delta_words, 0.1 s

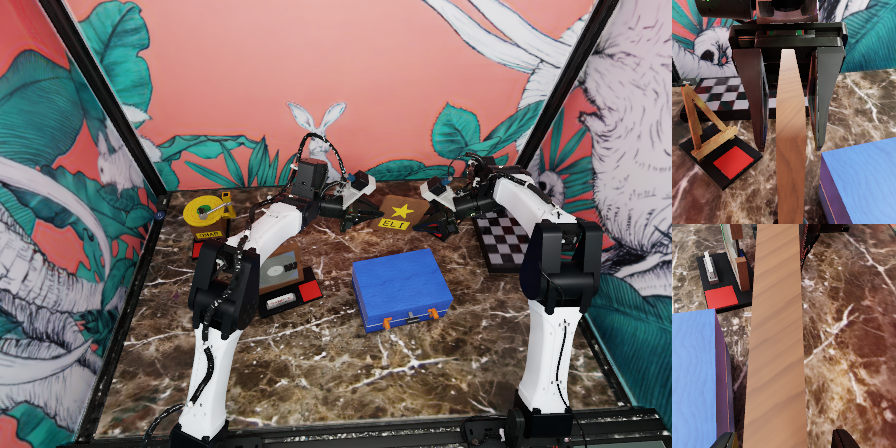R 187 659 546, -89 45 3, 1 -5 100, 40. L 94 631 546, 97 23 2, 0 6 -100, 8. Camera 827, -1 78 63, 100 1 0

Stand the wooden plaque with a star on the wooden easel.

R left 1 up 6 away 1 tipaway 1 tipleft 1 open 1 L close 8
